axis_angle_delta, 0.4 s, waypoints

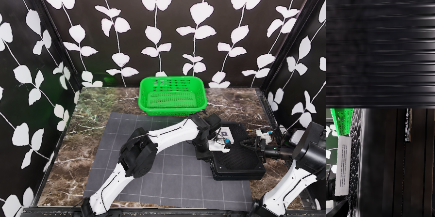R 286 -328 64, 35 83 -44, -15 -41 -90, 81. L 237 -148 62, -19 -33 -93, -98 0 20, 11. Camera -124 40 860, 63 1 -77, 1 -100 0

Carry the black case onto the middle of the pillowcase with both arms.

right position: 0.3 1.4 3.6; rotation: 0.11 -0.98 -0.19 16.7; gripper: 7.5
left position: 0.9 -0.2 2.3; rotation: -0.31 -0.94 -0.14 15.9; gripper: 0.0
